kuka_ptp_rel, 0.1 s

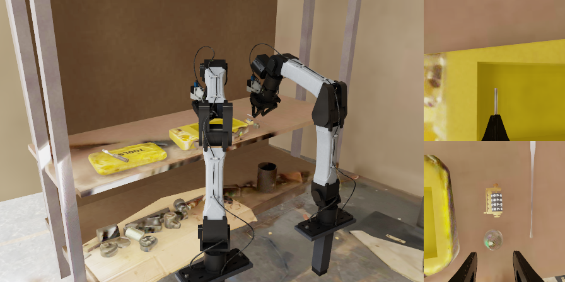R joints 5 94 110 -79 4 5, 368 -202 495, 46 -4 -89, -3 -100 2, 39. L joints -31 113 135 -87 -14 -28, 390 35 494, 48 0 -88, 1 -100 0, 2. Camera -717 660 932, 80 -48 -37, -51 -86 0

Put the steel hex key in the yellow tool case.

R: PTP_REL {A1 -1.55, A2 2.38, A3 3.04, A4 -0.37, A5 -0.34, A6 -0.78}
R: GRIP(38.7)
L: PTP_REL {A1 0.01, A2 -0.05, A3 -0.06, A4 0.01, A5 -0.02, A6 0.00}
L: GRIP(0.0)
